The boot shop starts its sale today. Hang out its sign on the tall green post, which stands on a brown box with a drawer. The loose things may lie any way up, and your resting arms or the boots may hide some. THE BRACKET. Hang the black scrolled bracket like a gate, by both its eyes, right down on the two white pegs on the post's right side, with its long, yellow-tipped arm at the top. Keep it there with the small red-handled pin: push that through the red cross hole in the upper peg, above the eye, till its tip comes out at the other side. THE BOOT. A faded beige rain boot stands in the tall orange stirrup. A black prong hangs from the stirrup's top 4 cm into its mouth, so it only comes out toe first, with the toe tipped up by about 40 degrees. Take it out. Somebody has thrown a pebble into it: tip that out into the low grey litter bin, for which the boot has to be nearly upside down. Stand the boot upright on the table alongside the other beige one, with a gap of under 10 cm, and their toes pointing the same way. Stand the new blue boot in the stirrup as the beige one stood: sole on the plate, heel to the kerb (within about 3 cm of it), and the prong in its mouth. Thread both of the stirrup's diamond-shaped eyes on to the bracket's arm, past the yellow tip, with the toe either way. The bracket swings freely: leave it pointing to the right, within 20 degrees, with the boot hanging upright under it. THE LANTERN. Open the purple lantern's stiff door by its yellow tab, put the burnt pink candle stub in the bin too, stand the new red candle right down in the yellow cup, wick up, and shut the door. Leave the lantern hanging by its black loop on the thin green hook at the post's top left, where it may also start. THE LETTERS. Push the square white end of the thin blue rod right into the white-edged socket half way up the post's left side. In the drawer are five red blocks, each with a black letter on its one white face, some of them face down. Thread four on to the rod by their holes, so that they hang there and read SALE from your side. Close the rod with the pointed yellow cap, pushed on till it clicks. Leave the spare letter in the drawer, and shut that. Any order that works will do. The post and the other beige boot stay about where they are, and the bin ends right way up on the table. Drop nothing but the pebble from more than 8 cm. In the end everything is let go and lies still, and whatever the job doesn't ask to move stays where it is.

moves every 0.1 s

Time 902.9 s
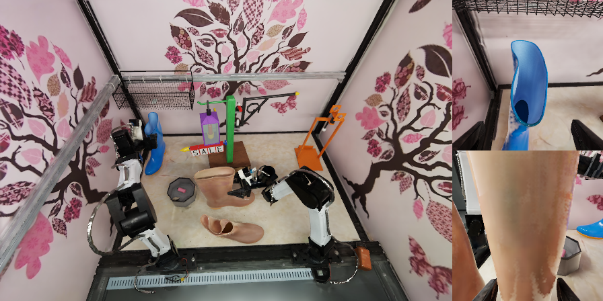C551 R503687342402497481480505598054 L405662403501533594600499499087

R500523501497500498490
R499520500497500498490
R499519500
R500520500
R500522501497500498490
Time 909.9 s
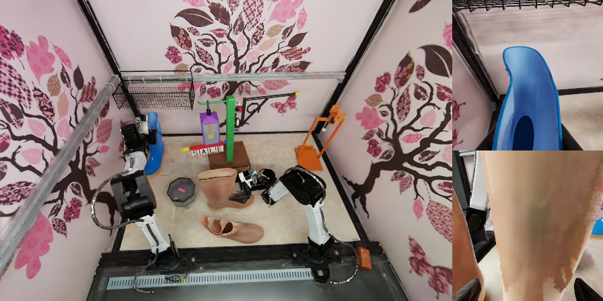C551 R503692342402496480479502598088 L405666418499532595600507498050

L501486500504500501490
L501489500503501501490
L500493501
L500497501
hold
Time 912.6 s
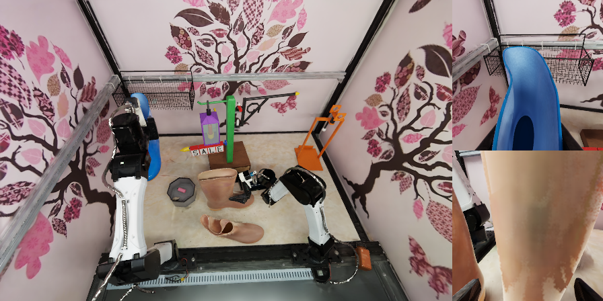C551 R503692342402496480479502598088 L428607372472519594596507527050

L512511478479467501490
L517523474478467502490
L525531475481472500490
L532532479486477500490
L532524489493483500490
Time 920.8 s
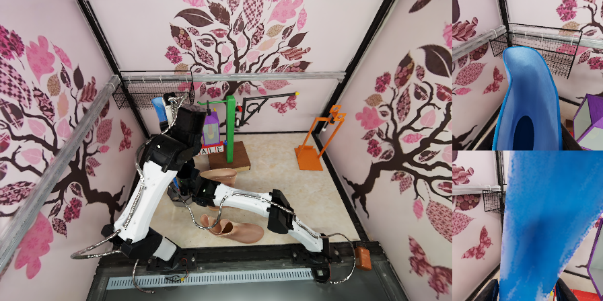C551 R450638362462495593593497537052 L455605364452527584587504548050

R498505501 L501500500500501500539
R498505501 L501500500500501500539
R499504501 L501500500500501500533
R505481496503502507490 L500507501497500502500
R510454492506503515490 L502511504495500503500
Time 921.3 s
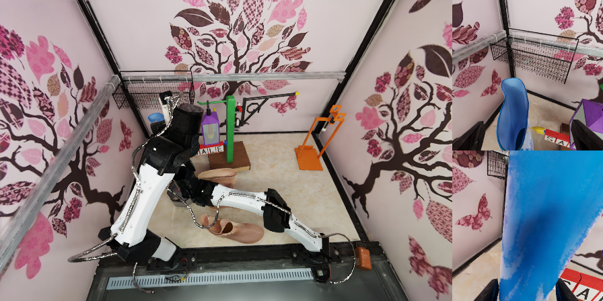C551 R447656365459508591589482542052 L455601363454524585588500548088

R512440493507503520490 L502512505495500503500
R512441494507504519490 L502512504495500503500
R512445494506503518490 L501512498494498503500
R511450496505502516490 L499511492494497503500
R509459498504501514490 L501504481496496503500
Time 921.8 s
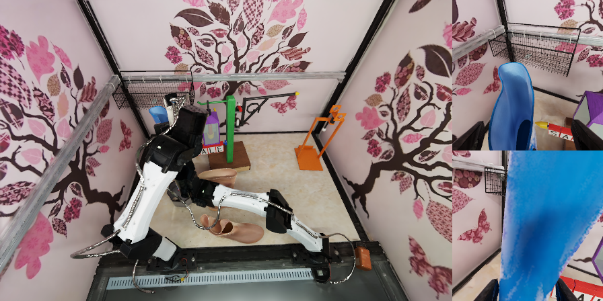C551 R449645363461501592591489539052 L456605363453528584588507547088

R506474500503501510490 L501495471499495502500
R501490501502500505490 L507478466505497498500
R497505502 L509466465509499496500
R495512502499499497490 L495458465513500491500
R494513501499498497490 L479456465514500489500
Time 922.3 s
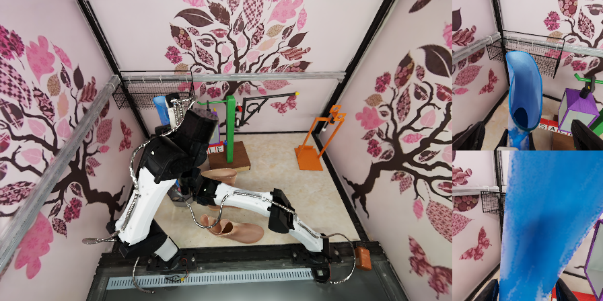C551 R451637363463494593593497537052 L463594352459524588591498542088

R494513500499498497490 L454469466510495490500
R494513500499498497490 L438478464507492490500
R494513500499499497490 L429480460508489490500
R495513500499499497490 L432478457510489490500
R496512501499499497490 L436482460513484491500
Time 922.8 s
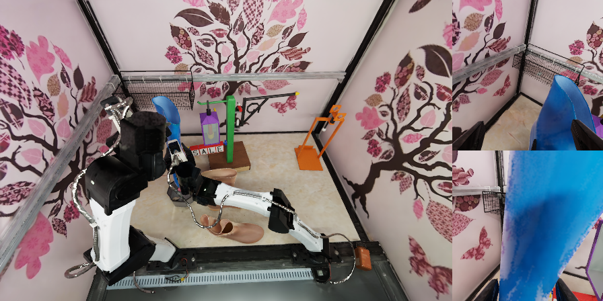C551 R451637363462494592593497538052 L437584337449517584582479554088

R496512501499500497490 L437487465514478491500
R496512501499500497490 L448494470513477492500
R497511501 L457495472513480493500
R498509502 L474498481509487495500
R499505501 L482499485507491496500
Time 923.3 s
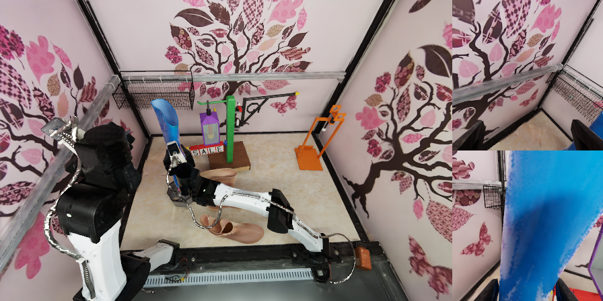C551 R450640363461496592592495538052 L417583323427513568562469572088

L493496492506497497500
L497497496505499498500
R501498500 L499497498505500498500
R501498500 L499497499504500498500
R501498500 L499497498504500498500
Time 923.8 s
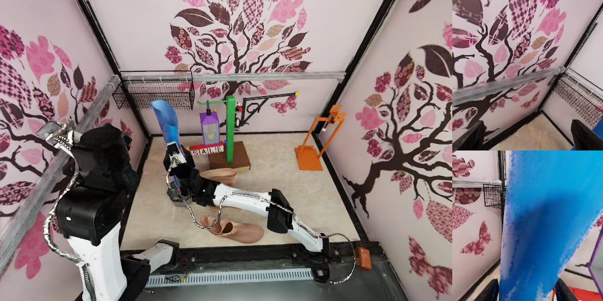C551 R450641363461496592592494538052 L416583322426512566560467573088

R501498500 L499496498504500498500
R501498500 L500497498504500498500
R501498500 L500497498503500498500
R501498500 L500498498
R501498500
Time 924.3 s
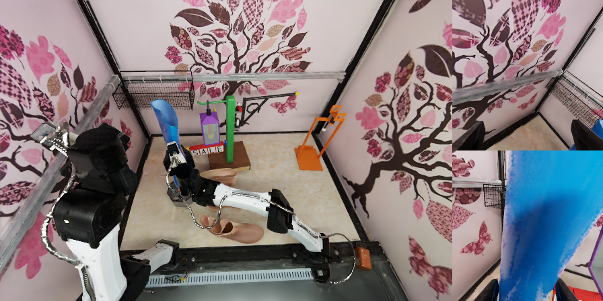C551 R450641363461496592592494538052 L416582321426511567559463571088

R501498500
R501498500 L500502502
R501498500 L500502502
R501498500 L500502502
R501498500 L500502501
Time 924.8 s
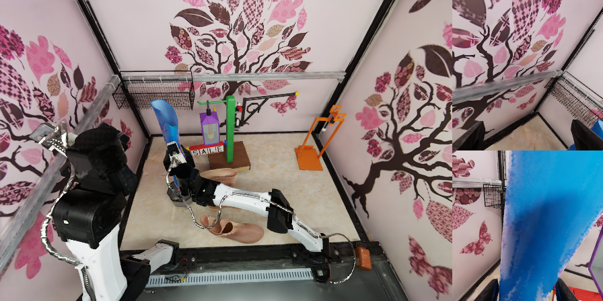C551 R450641363461496592592494538052 L416582321427511567559462571088

L500502501
hold
hold
hold
hold
R499500498500501504490
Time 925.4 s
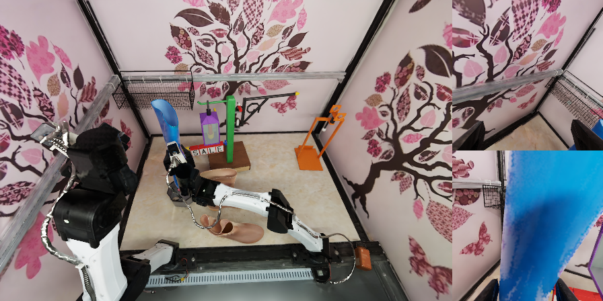C551 R450640363462496592592495538052 L416582321427511567559463571088

R498500497499502507490
R498494488497501511490
R495490477495499513490
R501477467493496514490
R508464460491494515490
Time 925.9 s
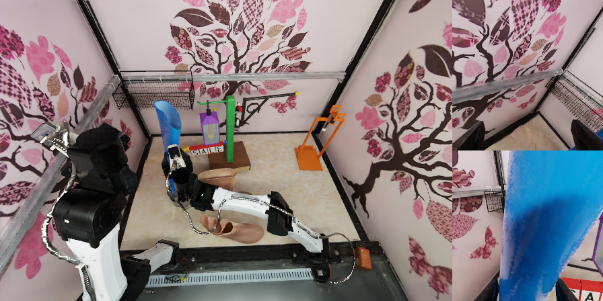C551 R449640357462496592592506538052 L416582321427511567559463571088

R525451462490494514490
R542438467491495515490
R557436476491497515490
R564443484492498514490
R566462492492499510490
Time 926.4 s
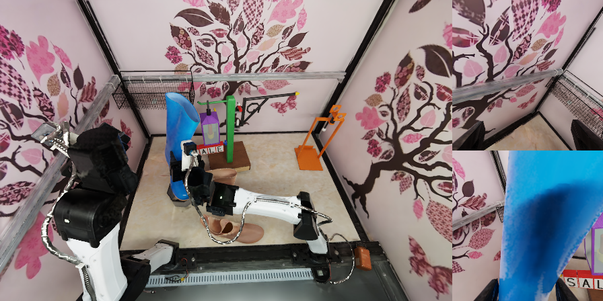C551 R464621345457498590587525542052 L416583322427511567559463572088

R564479496492500506490
R562494502492501503490
R561500504492501501490
R561504505493501500490
R562504505493501500490
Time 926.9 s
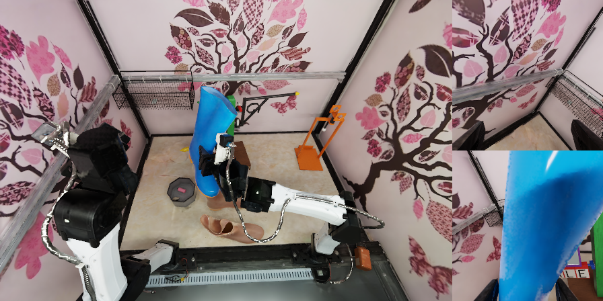C551 R489617346460504591587532537052 L416583322427511567559463572088

R562505505493502500490
R562507505493502499490
R561512505493502497490
R560517505493502495490
R559522504492502494490
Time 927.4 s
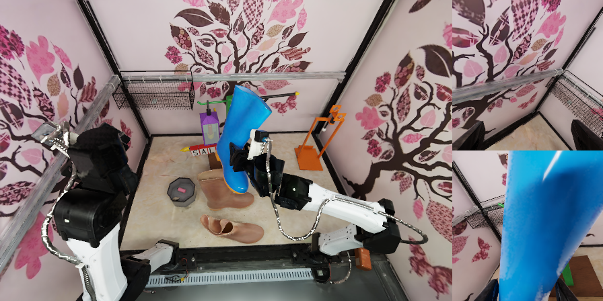C551 R514618349465510593589534530052 L416583322427511567559463572088

R558525504492503493490
R556528503492503492490
R555530502491503491490
R554533501491502490490
R554535500491502490490
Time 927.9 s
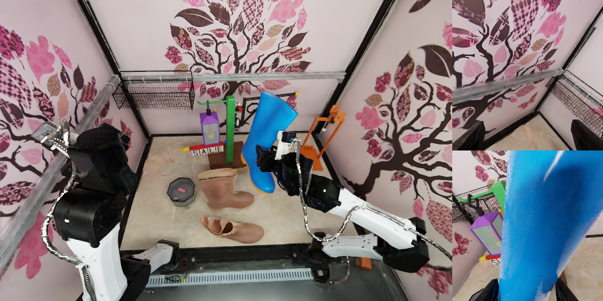C551 R538625351471519594593530522052 L416583322427511567559463572088

R552537499490502489490
R550539498490501487490
R547540498489500486490
R546543497489500485490
R545544496488499485490
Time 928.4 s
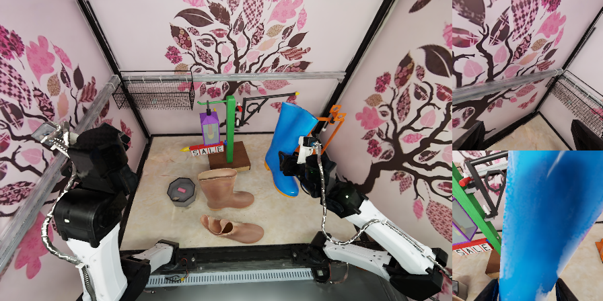C551 R561636352481530594597521513052 L416583322427511567559463572088

R543545495488498485490
R542545494488497485490
R539545493488496486490
R538545493488496486490
R536545494488495487490
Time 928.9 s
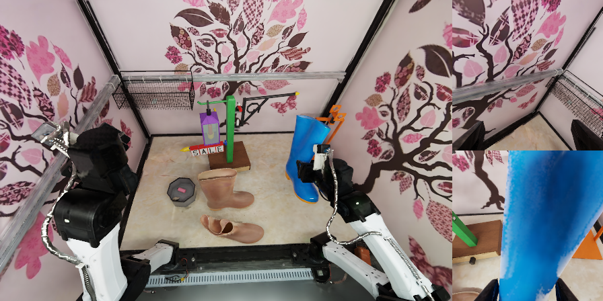C551 R583650352492542590600508505052 L416583322426511567559463572088

R536545494487495487490
R537544495487495488490
R537544494487495488490
R536545494488495489490
R536545494487495490490
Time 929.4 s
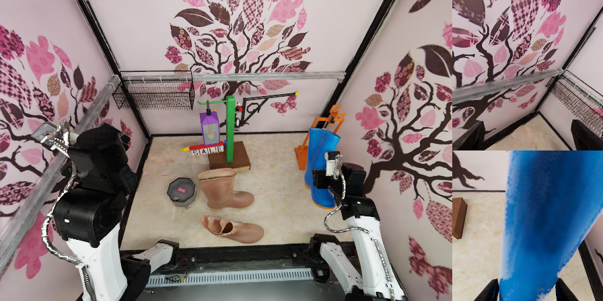C551 R604665350506554584600493497052 L416583322426511567559463572088

R537544495487496492490
R541541497488499494490
R544539497490501496490
R536533504493502498490
R528527511496503500490
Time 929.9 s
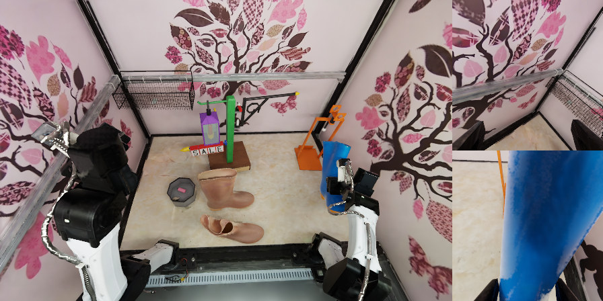C551 R624679349518565574598486488052 L416583322426511567559463572088

R511521518498500502490
R503518520
R498515515498498502490
R494515510497498503490
R495512504497499503490
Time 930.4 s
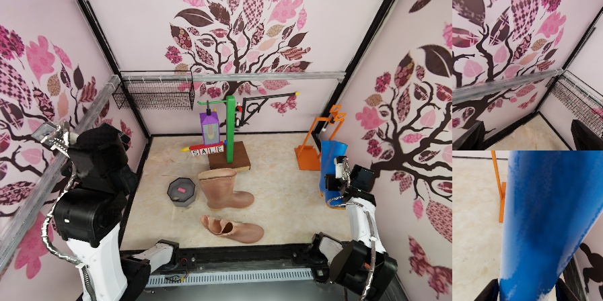C551 R626684355517565574598486490052 L416583322426511567559463572088

R496510500497499503490
R497510498497500503490
R497510498497500503490
R497510498497500503490
R497510498497499503490
R496510497497499503490
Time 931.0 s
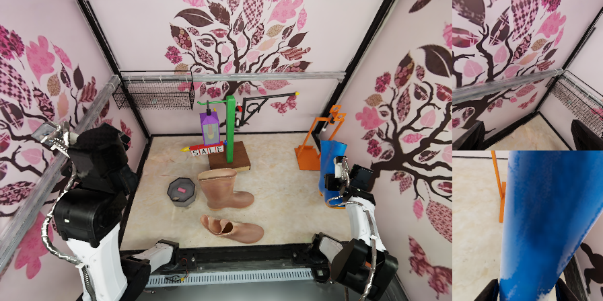C551 R626685355517566573599487489052 L416583322426511567559463572088

R497508498497499503490
R497505498
R497503498
R497501498
R497500499
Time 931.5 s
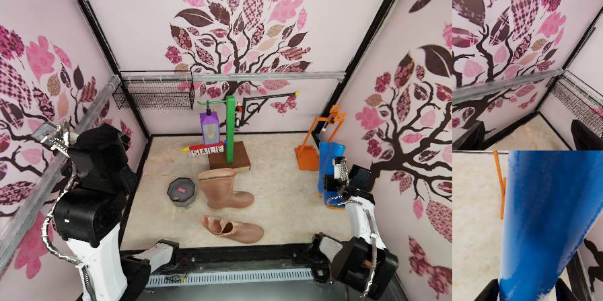C551 R625687355515568572599488490052 L416583322426511567559463572088

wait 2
R501498500
R501497501
R500497501
R500497501
R501497501
R502497501
R501497501
R501497501
R501497501
R501497501
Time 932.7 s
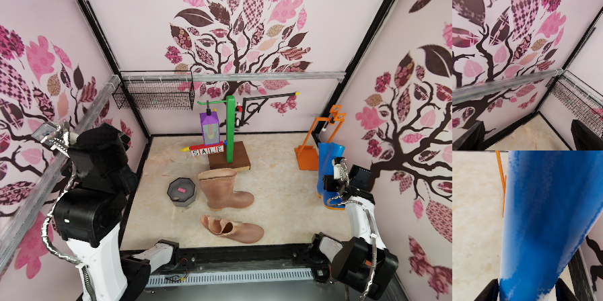C551 R625687354514568572599489491052 L416583322426511567559463572088

R500498501
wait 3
R502497504502501498490
R504496507503501497490
R506494514505502496490
R508494521507502494490
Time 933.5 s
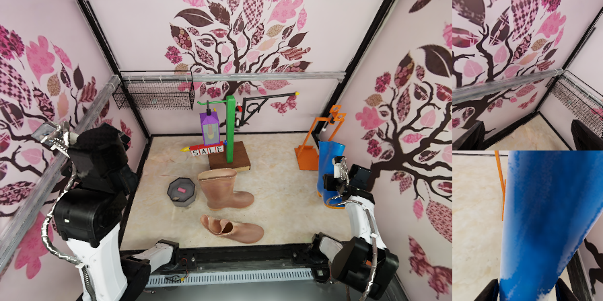C551 R625686356515567573599488491052 L416583322426511567559463572088

R508497528507502494490
R508499532508502493490
R508500535507502495490
R508499537507502496490
R509494540509502496490
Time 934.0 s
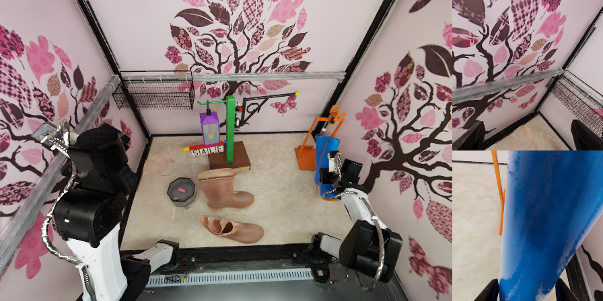C551 R625689367516564576599486491052 L416583322426511567559463572088

R509486543513502496490
R509481542519501495490
R508479539523501495490
R506482531522501495490
R503489524521501496490
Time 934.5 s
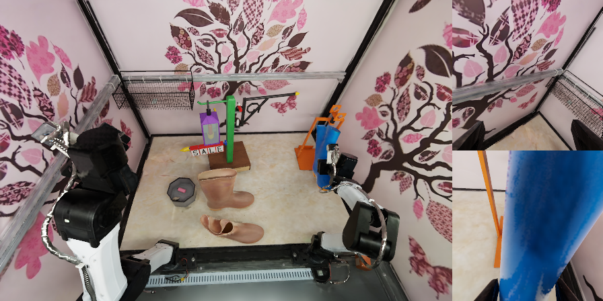C551 R627686381518549585598484489052 L416583322426511567559463572088

R501495519519501497490
R501496517518501498490
R500494517518501498490
R500491517520501497490
R499491516520500497490
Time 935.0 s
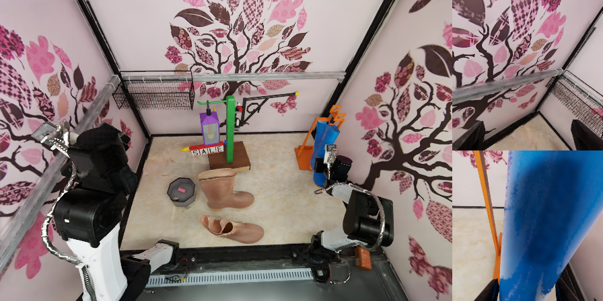C551 R627688387518535592598486486052 L416583322426511567559463572088

R500492514519501497490
R500492512519501497490
R499490511519501497490
R499490509519501498490
R500490507519501498490
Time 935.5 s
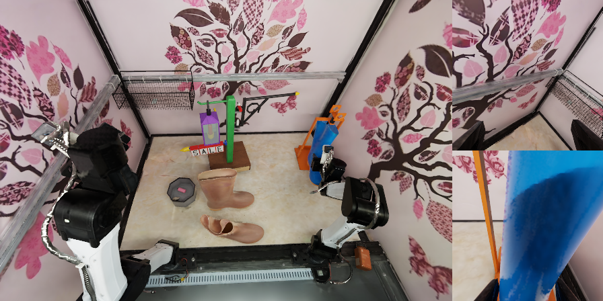C551 R627690393517521596598488485052 L416583322426511567559463572088

R501491505519502498490
R500492505519502498490
R500495505517502498490
R500497506515502499490
R502497508512502499490
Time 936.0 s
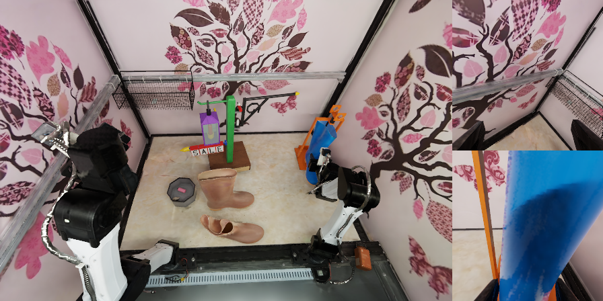C551 R627695397517511598598491484052 L416583322426511567559463572088

R502495512510502499490
R502494512508502499490
R502495510507502499490
R502494505506502499490
R502494503505503499490
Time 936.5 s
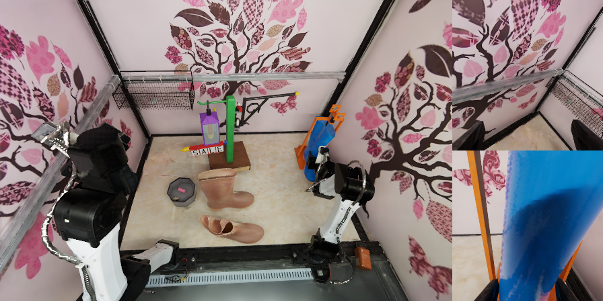C551 R627696402516507599598491485052 L416583322426511567559463572088

R502493500505503499490
R501493499504503499490
R502494498504503499490
R503494498504503499490
R503494498504503499490
R503494498504503499490
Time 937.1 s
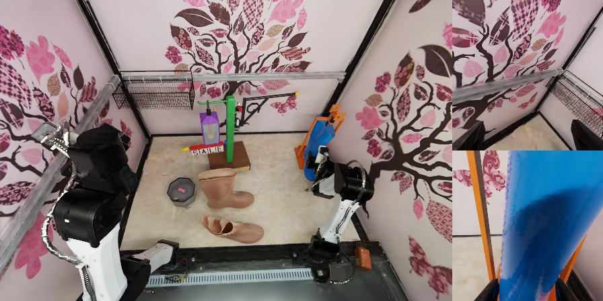C551 R627696403516506598598491484052 L416583322426511567559463572088

R502494498504502499490
R501495498504502499490
R500496498
R500499498
R500501498
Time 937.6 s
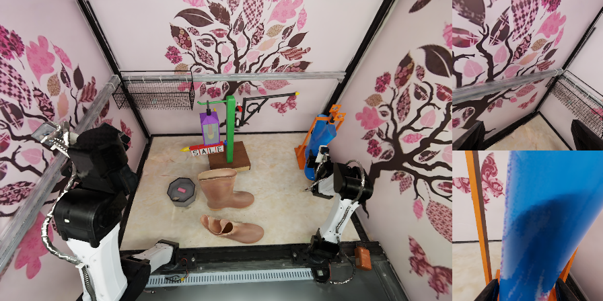C551 R627694403518501598598491482052 L416583322426511567559463572088

R500503498
R500505498
R500505498
R500504498
R500503499
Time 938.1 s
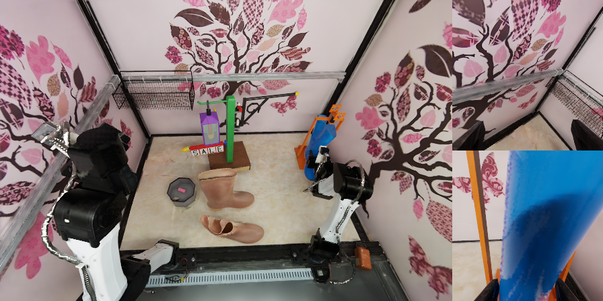C551 R627694402519502598598491482052 L416583322426511567559463572088

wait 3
R500501501
R500501502
R501502504500500501490
R501502506
R501502509501501501490
R501499511503501501490
R501496513504501501490
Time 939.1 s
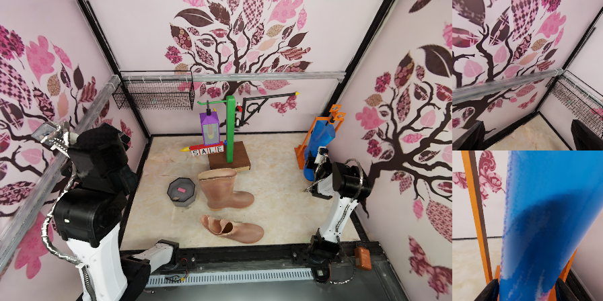C551 R627697403519503598598492481052 L416583322426511567559463572088

R500495513504501501490
R500496512504501501490
R500496511504500501490
R499498509504500502490
R499501508504500502490
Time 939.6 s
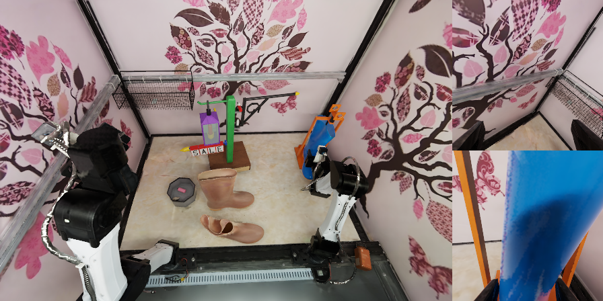C551 R627698406520501598598495480052 L416583322426511567559463572088

R498503507503500502490
R497505506502499502490
R497504505
R497507505
R497509505
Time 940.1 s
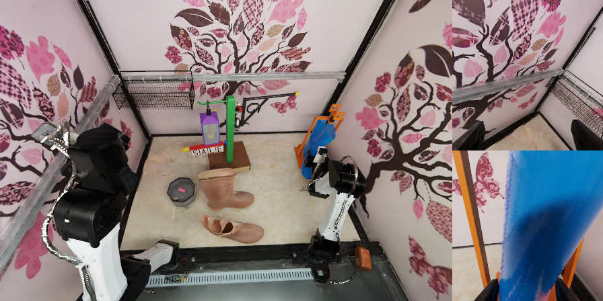C551 R627698406520498598598497479052 L416583322426511567559463572088

R497509505
R497512505
R497514505
R497514504
R500500500500500500490
